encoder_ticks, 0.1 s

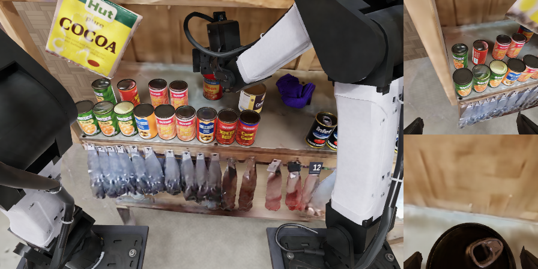R joints 30 115 64 31 23 7, 508 -13 140, 94 10 -32, 11 -99 1, 91. L joints 70 68 54 -72 62 85, 203 355 222, 84 -26 -48, -29 -96 1, 86. Camera -129 12 494, 67 1 -74, 2 -100 0
2387,3359,2774,2401,2305,2131,91,2849,2824,2660,1230,2751,3017,86

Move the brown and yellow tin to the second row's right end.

2392,3290,2783,2343,2314,2137,92,2849,2824,2660,1230,2751,3017,86
